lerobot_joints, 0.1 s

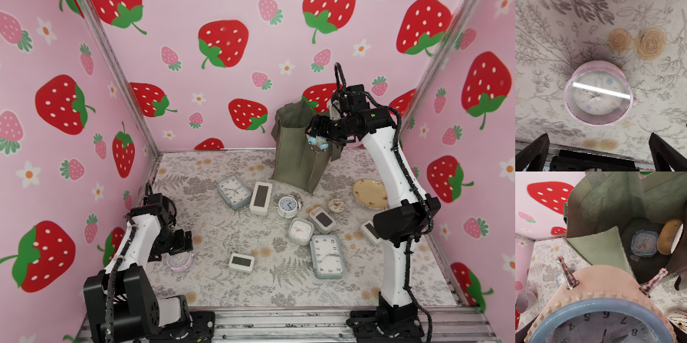R joints 15 122 143 -68 -12 25, 502 -136 326, 60 37 -71, 6 -90 -43, 82. L joints 12 75 50 -65 0 -3, 192 347 91, 0 -1 -100, 26 -97 1, 95. Camera -135 56 886, 65 2 -76, 0 -100 -2
{"right_j1.pos": 14.9, "right_j2.pos": 121.7, "right_j3.pos": 143.3, "right_j4.pos": -68.0, "right_j5.pos": -12.1, "right_j6.pos": 24.9, "right_grip.pos": 86, "left_j1.pos": 11.7, "left_j2.pos": 75.2, "left_j3.pos": 50.0, "left_j4.pos": -65.3, "left_j5.pos": -0.4, "left_j6.pos": -3.1, "left_grip.pos": 100}

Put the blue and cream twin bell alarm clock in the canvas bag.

{"right_j1.pos": 12.3, "right_j2.pos": 121.8, "right_j3.pos": 144.5, "right_j4.pos": -56.2, "right_j5.pos": -15.7, "right_j6.pos": 15.3, "right_grip.pos": 43, "left_j1.pos": 11.7, "left_j2.pos": 75.2, "left_j3.pos": 50.0, "left_j4.pos": -65.3, "left_j5.pos": -0.4, "left_j6.pos": -3.1, "left_grip.pos": 100}
